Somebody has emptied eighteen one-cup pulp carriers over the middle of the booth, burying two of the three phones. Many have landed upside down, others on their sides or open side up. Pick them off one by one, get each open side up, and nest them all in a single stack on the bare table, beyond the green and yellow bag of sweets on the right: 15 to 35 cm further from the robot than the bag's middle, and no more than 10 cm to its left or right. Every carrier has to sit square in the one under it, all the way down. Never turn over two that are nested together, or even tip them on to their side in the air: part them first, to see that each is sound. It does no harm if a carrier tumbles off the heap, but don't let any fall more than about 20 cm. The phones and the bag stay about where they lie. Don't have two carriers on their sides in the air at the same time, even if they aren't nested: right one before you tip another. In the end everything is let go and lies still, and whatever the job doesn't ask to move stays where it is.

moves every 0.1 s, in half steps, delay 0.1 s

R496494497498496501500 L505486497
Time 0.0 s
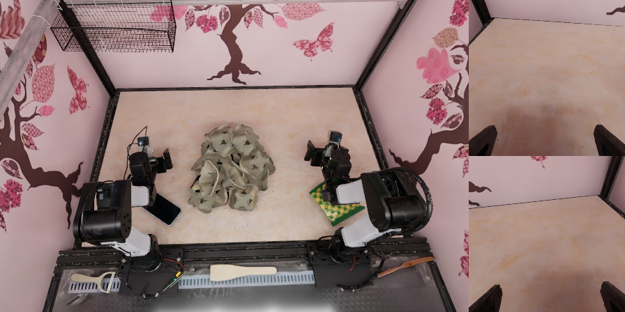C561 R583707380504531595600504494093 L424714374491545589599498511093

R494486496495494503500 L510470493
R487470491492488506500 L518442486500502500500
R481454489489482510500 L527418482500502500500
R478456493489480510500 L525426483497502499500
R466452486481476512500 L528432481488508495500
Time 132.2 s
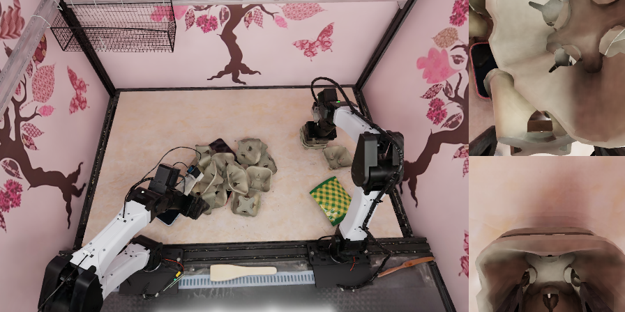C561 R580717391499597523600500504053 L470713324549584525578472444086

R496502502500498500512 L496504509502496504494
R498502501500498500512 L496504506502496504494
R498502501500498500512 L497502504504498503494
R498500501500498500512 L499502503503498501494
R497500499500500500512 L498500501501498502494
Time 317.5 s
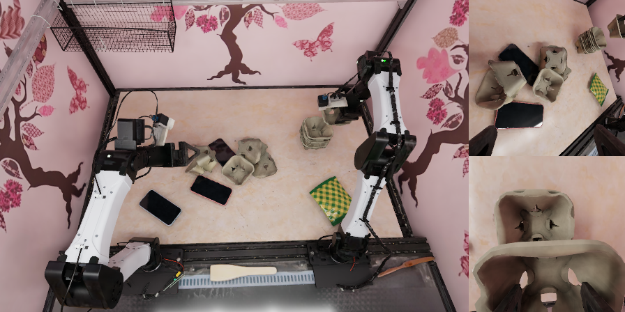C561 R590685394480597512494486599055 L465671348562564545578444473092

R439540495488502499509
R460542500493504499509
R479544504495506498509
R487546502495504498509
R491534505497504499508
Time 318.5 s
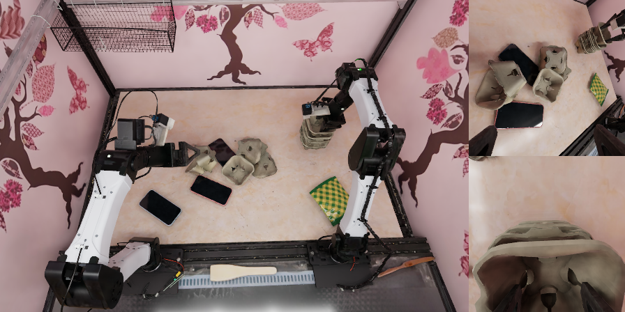C561 R580698392479598503494495600055 L465671348562564545578444473092

R494518501501500497508
R494518501501500497508
R495514498499500498508
R495508498501500497508
R495504498501500497508
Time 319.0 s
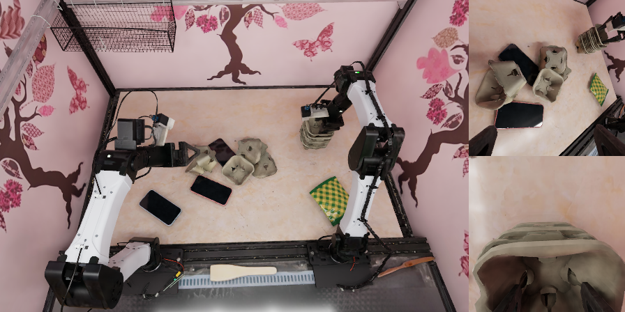C561 R580701393478598503495496600055 L465671348562564545578444473092

R495504498501500497508
R495504498499500498508
R495504498499500498508
R496502497499500498495
R498502496499500498495
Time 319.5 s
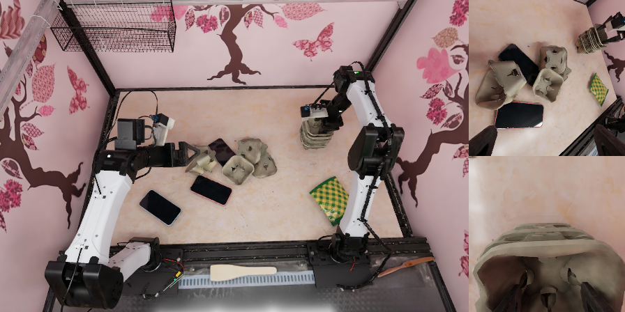C561 R580701393478598503494496600055 L465671348562564545578444473092

R499500498501500497494
R500498500501500497494
R503496501501500497494
R503494501501500497494
R500500500500500500500
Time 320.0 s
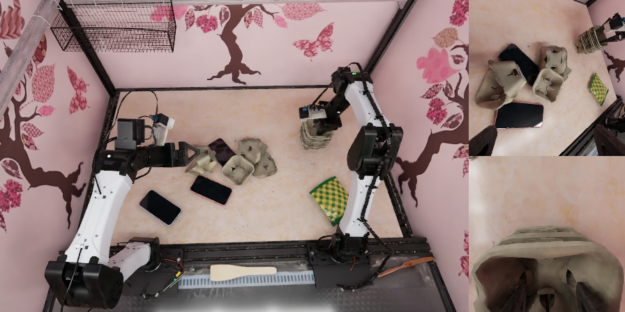C561 R579702392479598502494497600045 L465671348562564545578444473092

hold
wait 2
R500482500
R500466500503500501500
R489434497504494500500
R481412489505488497500
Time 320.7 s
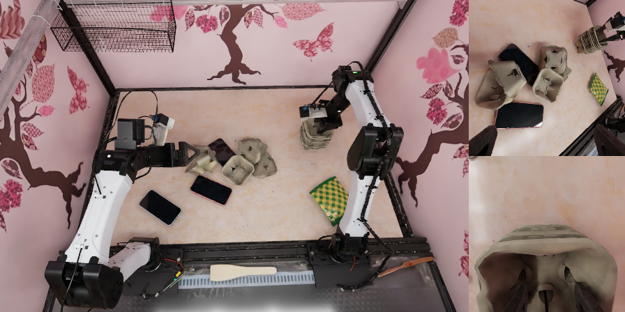C561 R579700393479598503494495600043 L465671348562564545578444473092

R455420474502480495500
R436448454496472493500
R436474445491472491500
R434476446495472491500
R437474447498476492500
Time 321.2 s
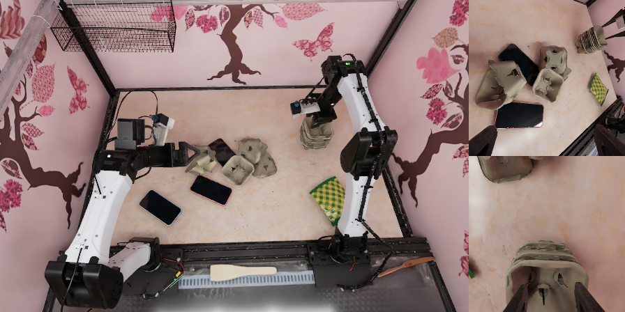C561 R568690390481598503481494598043 L465671348562564545578444473092

R434474446500476491500
R455478460501482493500
R453484461501484493500
R450490460499486494500
R439492455501484493500
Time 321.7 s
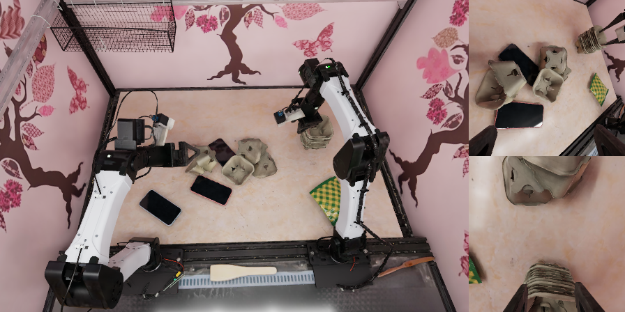C561 R555688382485599500466495594043 L465671348562564545578444473092

R451488465502488495500
R450490467503488496495
R449492470504488495495
R439496464504486494494
R451494471504490495494
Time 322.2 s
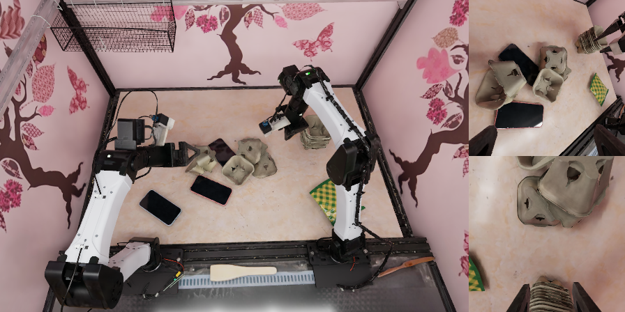C561 R542689375489599497456498590038 L465671348562564545578444473092

R447496471503488496494
R447500471503490496494
R439504468504486494500
R449504474503488496500
R447514475502488495500
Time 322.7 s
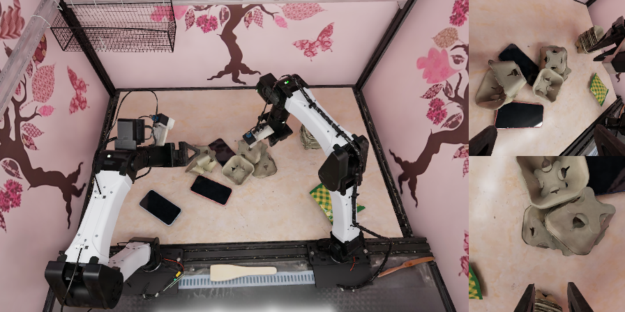C561 R529689367492600496446499584029 L465671348562564545578444473092

R445522481502488495500
R435532479501484493500
R447530484501486493500
R451536487501486493500
R462534492502488495500
